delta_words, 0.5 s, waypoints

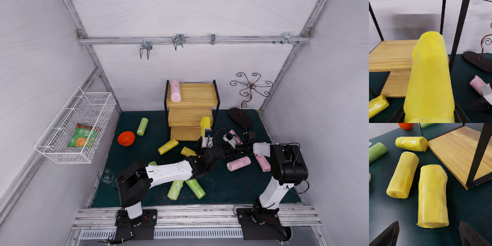R 225 819 488, -85 47 26, 39 22 89, 77. L 106 645 454, 7 20 98, 100 0 -7, 40. Camera 892, -1 76 65, 100 1 0

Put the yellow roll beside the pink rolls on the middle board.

R left 38 down 46 away 14 tipaway 0 open 1 L right 5 away 35 tipnear 2 close 40
